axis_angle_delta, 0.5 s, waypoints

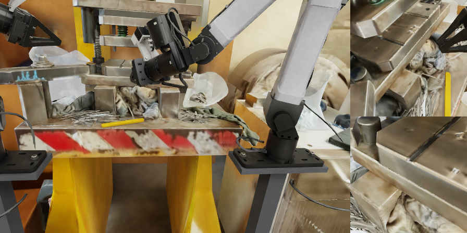R 227 28 136, 75 53 -39, 58 -81 2, 19. L 175 221 232, 55 -75 -38, -83 -53 -16, 28. Camera -417 6 274, 92 -14 -37, -13 -99 6

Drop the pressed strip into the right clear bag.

right position: -3.1 -1.5 -8.5; rotation: -0.17 0.79 -0.58 12.2; gripper: 2.2
left gripper: 2.9
